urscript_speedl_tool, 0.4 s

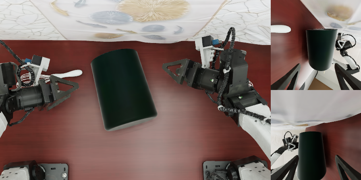R 110 821 198, -80 46 37, 52 85 6, 90. L -187 826 135, 85 46 24, 44 -89 14, 85. Camera 954, 0 99 16, 100 0 0

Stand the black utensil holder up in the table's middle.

speedl(in_tool([-0.021, 0.020, 0.060, 0.26, -0.19, 0.20]), a=5) # right
rq_move(26) # right
speedl(in_tool([-0.005, -0.034, 0.057, -0.17, -0.03, -0.09]), a=5) # left
rq_move(26) # left
